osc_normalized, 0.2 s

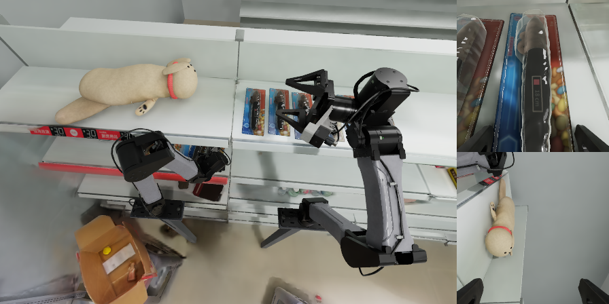R 160 -112 500, 16 99 1, 4 -1 100, 91. L 261 91 15, 78 -9 -62, -10 -99 2, 76. Camera -195 4 842, 51 3 -86, 7 -100 1

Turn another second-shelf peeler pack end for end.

[0.000, 0.000, 0.000, 0.000, 0.000, 0.000, -1.00, -0.028, 0.008, 0.121, -0.004, -0.069, 0.004, -0.65]
